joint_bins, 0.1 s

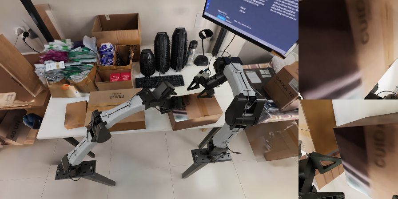R joints -9 96 91 -92 -43 -3, 287 -309 227, 1 69 -72, -14 -71 -69, 91. L joints -65 143 143 -49 13 -61, 236 -209 168, 8 -68 -73, -18 -73 66, 92. Camera -179 -32 907, 55 -3 -83, -10 -99 -3

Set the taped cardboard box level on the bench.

130 129 130 127 129 130 255 128 125 122 130 127 127 255
